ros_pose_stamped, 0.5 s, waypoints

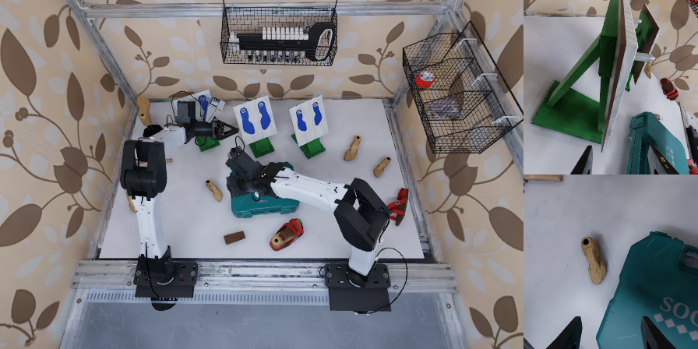R 272 85 128, 34 47 -82, 47 -84 -29, 51. L 496 105 129, 20 -93 -31, -65 -36 67, 46. Camera -122 -27 947, 47 3 -88, 1 -100 -2
right_pose: {position: {x: 0.2718, y: 0.0847, z: 0.1279}, orientation: {x: -0.932, y: -0.201, z: -0.225, w: 0.203}}
right_gripper: {position: 0.0509}
left_pose: {position: {x: 0.4960, y: 0.1046, z: 0.1294}, orientation: {x: 0.775, y: -0.232, z: 0.284, w: 0.515}}
left_gripper: {position: 0.0456}

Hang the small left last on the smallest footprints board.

right_pose: {position: {x: 0.2951, y: 0.1763, z: 0.0731}, orientation: {x: -0.902, y: -0.345, z: -0.239, w: 0.100}}
right_gripper: {position: 0.0517}
left_pose: {position: {x: 0.4955, y: 0.1046, z: 0.1317}, orientation: {x: 0.774, y: -0.233, z: 0.285, w: 0.515}}
left_gripper: {position: 0.0460}
